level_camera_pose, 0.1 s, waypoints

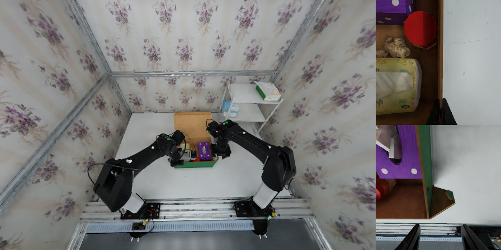R 184 663 304, 2 99 -16, 100 -1 2, 54. L -33 700 285, 32 95 -3, 3 -4 -100, 3. Camera 788, 0 77 64, 100 -1 0
R546666326502599484600499502054 L492675321532595497503496400003

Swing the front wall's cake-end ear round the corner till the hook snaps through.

R546667328501599486600499503054 L492675321532595497503496400000
